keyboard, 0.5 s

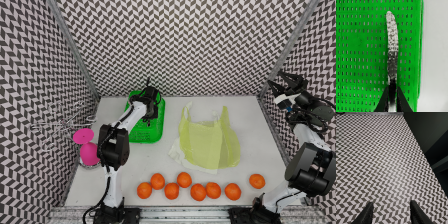R 409 446 521, -73 -30 62, 26 -95 -15, 50. L -116 782 603, -4 90 42, 100 5 -2, 13. Camera 903, -1 78 63, 100 1 0

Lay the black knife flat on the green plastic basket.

L> d7 f5 w16 i3 e1 l2 x13
